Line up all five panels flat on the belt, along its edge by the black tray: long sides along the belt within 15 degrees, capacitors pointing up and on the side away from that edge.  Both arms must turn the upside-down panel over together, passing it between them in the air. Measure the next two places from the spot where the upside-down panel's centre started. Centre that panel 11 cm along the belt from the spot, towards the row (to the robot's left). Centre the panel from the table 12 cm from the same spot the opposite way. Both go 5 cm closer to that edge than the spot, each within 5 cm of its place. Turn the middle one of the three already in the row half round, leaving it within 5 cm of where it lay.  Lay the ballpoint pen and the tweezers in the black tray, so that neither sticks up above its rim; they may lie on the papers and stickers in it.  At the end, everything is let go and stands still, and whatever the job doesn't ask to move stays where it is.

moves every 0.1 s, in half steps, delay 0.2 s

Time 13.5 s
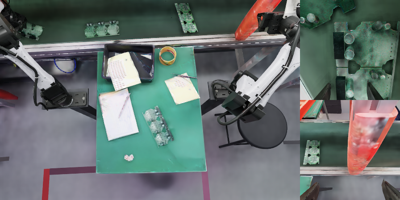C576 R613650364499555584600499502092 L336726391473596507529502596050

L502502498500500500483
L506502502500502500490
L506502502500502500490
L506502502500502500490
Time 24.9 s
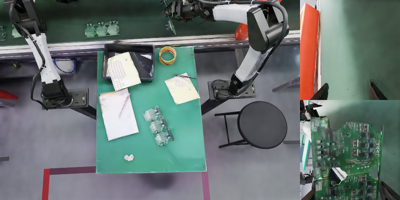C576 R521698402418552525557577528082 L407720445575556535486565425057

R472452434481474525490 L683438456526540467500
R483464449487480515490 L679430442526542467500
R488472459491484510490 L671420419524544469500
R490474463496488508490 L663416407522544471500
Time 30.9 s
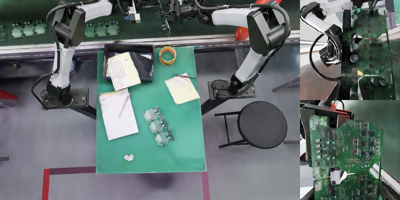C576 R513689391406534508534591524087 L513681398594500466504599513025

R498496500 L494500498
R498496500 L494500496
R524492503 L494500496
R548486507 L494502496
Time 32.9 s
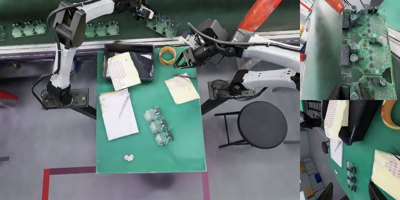C576 R530690329431570483566571527051 L510710404590544494467558426025

R476546471547526450500 L509514513446450531490
R472544468553528455500 L507534510444446531490
R468544462560528459500 L508540506446444531490
R462542456568528466500 L508534506452444529490
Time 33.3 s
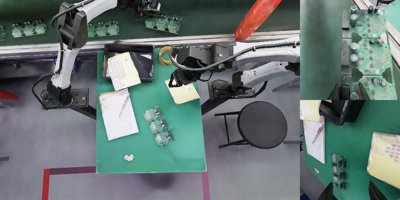C576 R526698312456589490581544539051 L508713405578562501478529407025

R456538454573528480500 L510516507465454520490
R450536453577528492500 L512504505475464511490
R450530459576526504500 L512492503486478501490
R448526461573522514500 L514488499490488495490
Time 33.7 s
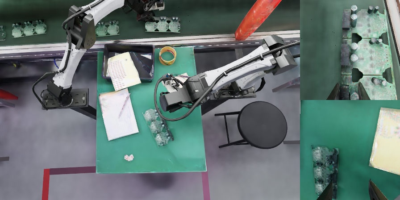C576 R523707293479597515587511548051 L506721405563577504501504400025

R453512481561518519500 L516492493494496494490
R454502497549514523500 L519500491494500492490
R461488520535512522500 L519510491496502492490
R466484530527510520500 L517520487494502494490
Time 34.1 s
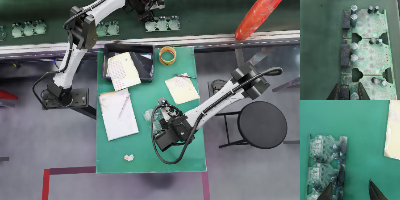C576 R520713279484589542589495546051 L506722407561579507510501400025

R474484535523506515500 L511522481490502495490
R476486535521504511500 L511516479490504497490
R478488533522504509500 L513506481492504496490
R478488531522504509500 L513506481492504496490
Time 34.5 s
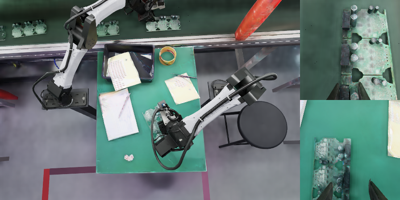C576 R518713278481587546590497543051 L507724408562578508511502401025

R480492529518502509500 L513506481492504496490
R483492523514502509500 L513506481492504496490
R489492517512500507500 L511506483492504496490
R491494512508500504500 L511506483494504496490
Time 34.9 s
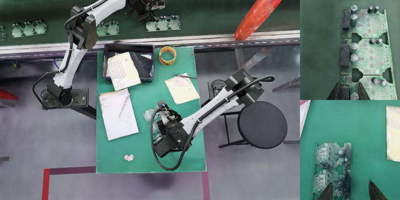C576 R517712280480584551591496542051 L507724407562578508511502401025

R496496508 L509502486496504496490
R498498504 L504500492
L502496496
L502496498
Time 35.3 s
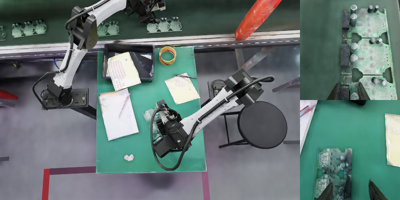C576 R516711281477581554591497542051 L508725406563578505510499400025

hold
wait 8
L498496502
L498498504
L498498504
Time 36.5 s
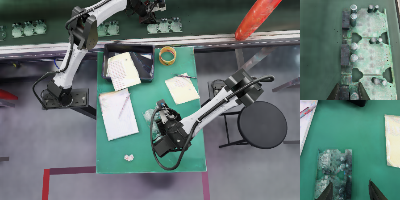C576 R516711281478581555591497542051 L508725405563577504509498400025

L498498504
R491514520 L498498502500498500526
R480528539500502498500 L498498504500498500526
R479538555 L496498502500498502516
R489544559504500492500 L496498502
R502536540504496492500 L496498502
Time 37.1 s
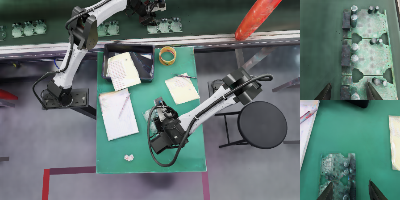C576 R512712284477581553592500539051 L509725405564577504509499400049

R513528523506496492500 L498498502
R518530509504494492500 L498470504500498498500
R514536505504496494500 L500444504500498496500
R516544507504496494500 L504414506502498492500
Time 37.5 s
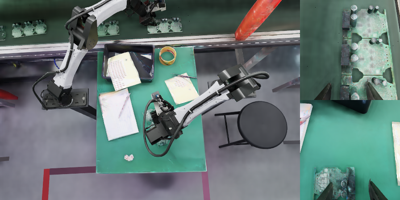C576 R510716290478582554592499538051 L509725405563577504509498400049

R516548507504496494500 L511388513507498486500
R512536503504498494500 L512400501507492488500
R508524498504498494500 L513416489507488490500
R506516498504498496500 L505438474504482496500
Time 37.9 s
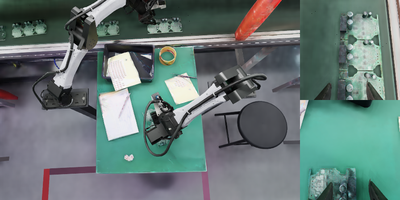C576 R510721290478582554592499539051 L508719403563578502509495401049

R502508496 L502460462502478502500
R502504498 L497476454500474506500
R500504498 L490480455498470508500
R500504498 L481474451498462508500
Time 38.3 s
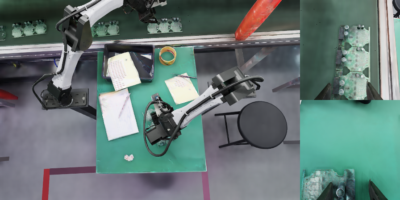C576 R511723290480581554592497539051 L509712399564576507516496401049

R502504498 L477468449500458508500
R500504498 L466460432497448510500
R502504500 L456456421497442512500
R502504500 L441450407495434514500
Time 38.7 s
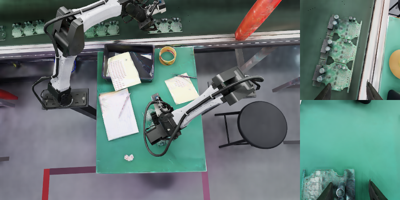C576 R511723290480581554592497539051 L506711387558580513530493405049

R502504500 L431446400495428514500
R502504500 L420444393493426518500
R502504500 L414446389493426520500
R502504500 L412450389497428518500
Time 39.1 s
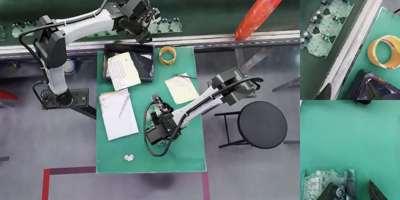C576 R511723290479581555592497539051 L498704367546586521554492416049

R502504500 L412452389501430518500
R502504502 L417458401503436514500
R502504500 L429460416508440508500
R502504500 L445472447510450505500
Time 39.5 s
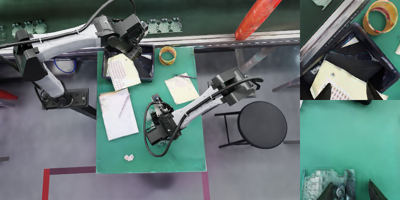C576 R511723290479581555592497540051 L484697343525593525576497435049

R502504500 L460478468510460503500
R502504500 L474488495510472501500
R502504500 L486494505510482499500
R502504500 L489494511510488499500
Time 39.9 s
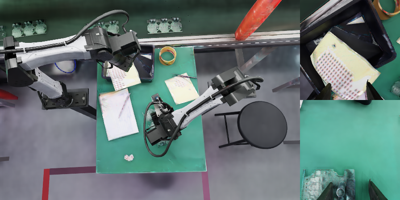C576 R511723290479581555592497540051 L476692331516594529587500451049

R502504500 L491494510510492501500
R502504500 L493494510510494501500
R502504500 L493494510508496500500
R502504500 L493496510508496500500
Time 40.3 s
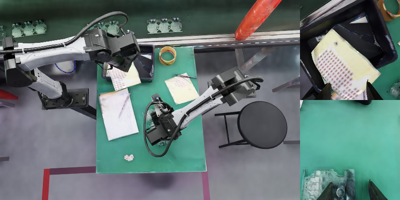C576 R511723290479581555592497540051 L475692330515594530590500456049

R502504500 L496496508
R502504500 L498498504
R502504500
R502504500
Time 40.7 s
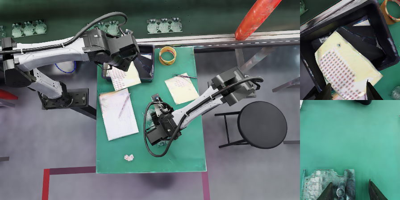C576 R511723290479581555592497540051 L474692332514593534591502458049

R502504500
R502504500
R502504500498500498464
R502504500498500498464
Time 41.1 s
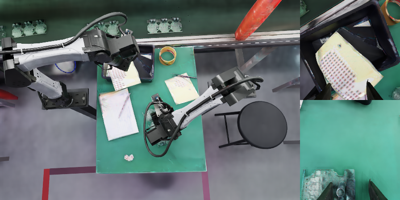C576 R511723290479581555592497540051 L474692332514593534591502458049

R508504502500500496482
R508504502500500496490
R508504502500500496490
R508504502500500496490
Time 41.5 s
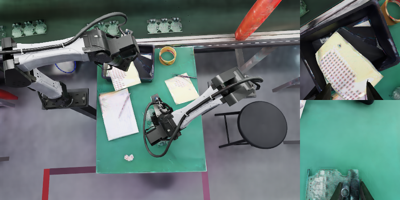C576 R510723290478581555592499539024 L474692332514593534591502458049

R508478502
R506454502
R506434508496496496490
R495418512490492499490
R500414534482482495490
R503414558476474493490
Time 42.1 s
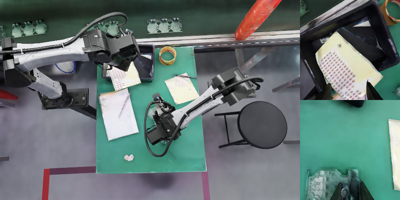C576 R514721292486581557591488540024 L474692332514593534591502458049

R523420591475460485490
R540430606473450478490
R548436613473442480490 L499508478
R546438613471436486490 L496514458
